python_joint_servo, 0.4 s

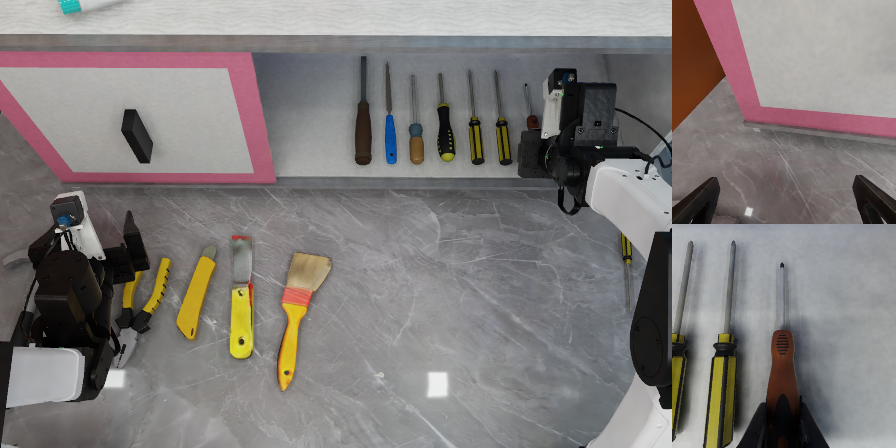R joints 0 111 73 -12 1 1, 496 -309 70, 62 -2 -79, -3 -100 0, 23. L joints -1 90 15 58 -13 -2, 361 339 84, 92 22 -34, 20 -98 -7, 96. Camera -1 -9 879, 42 1 -91, 0 -100 -1
right.servo_j([-0.005, 1.939, 1.271, -0.210, 0.017, 0.017])
right.gripper.move(0.023)
left.servo_j([-0.019, 1.572, 0.254, 1.009, -0.228, -0.028])
left.gripper.move(0.096)

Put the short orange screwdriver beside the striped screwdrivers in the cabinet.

right.servo_j([-0.006, 1.957, 1.262, -0.185, -0.003, 0.003])
right.gripper.move(0.006)
